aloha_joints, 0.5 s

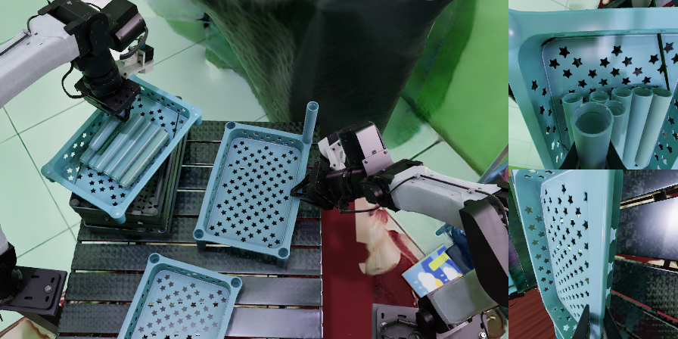R joints 34 87 38 -7 -33 51, 227 -136 66, 9 72 -69, -8 -69 -72, 11. L joints -29 109 103 -83 3 -3, 310 216 160, -2 -4 -100, -45 -89 4, 19. Camera -220 -93 988, 47 5 -88, 11 -99 0
[-0.512, 1.907, 1.791, -1.447, 0.045, -0.048, 0.20, 0.588, 1.516, 0.667, -0.121, -0.572, 0.890, 0.12]

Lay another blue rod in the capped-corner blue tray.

[-0.523, 1.948, 1.757, -1.498, 0.011, -0.088, 0.00, 0.587, 1.532, 0.651, -0.200, -0.538, 0.880, 0.00]
